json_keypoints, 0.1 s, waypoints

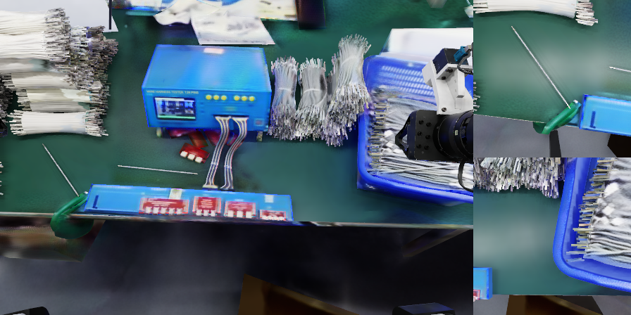R 273 -290 276, 50 4 -87, -3 -100 -7, 33. L 294 363 266, 40 2 -92, 8 -100 2, 29. Camera 0 1 698, 50 -4 -87, -2 -100 3
{"right": {"points": [213.0, -295.6, 380.0, 273.3, -263.9, 277.7, 271.8, -316.9, 274.2]}, "left": {"points": [246.0, 360.7, 375.5, 296.3, 338.4, 266.0, 292.1, 387.6, 265.2]}}

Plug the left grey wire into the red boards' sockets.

{"right": {"points": [218.5, -232.5, 355.6, 300.2, -211.8, 266.8, 286.1, -257.2, 256.6]}, "left": {"points": [294.0, 377.3, 322.3, 340.8, 368.2, 210.4, 328.9, 406.1, 209.4]}}
